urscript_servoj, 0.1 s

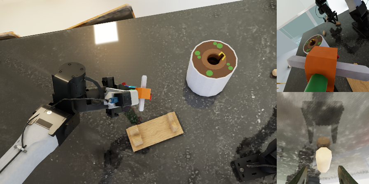R joints -58 112 73 -69 6 -17, 128 -587 37, -26 21 -94, -64 -77 1, 51. L joints -38 85 62 -6 46 50, 250 -3 262, 3 -94 -33, -88 13 -46, 13. Camera 5 8 844, 39 -2 -92, -24 -97 -8
servoj([-1.0153, 1.9586, 1.2674, -1.2022, 0.1079, -0.3017]) # right
rq_move(113) # right
servoj([-0.6699, 1.4893, 1.0888, -0.1018, 0.8060, 0.8807]) # left
rq_move(219) # left

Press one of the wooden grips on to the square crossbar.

servoj([-1.0184, 1.9667, 1.2330, -1.1668, 0.1124, -0.3048]) # right
rq_move(112) # right
rq_move(255) # left
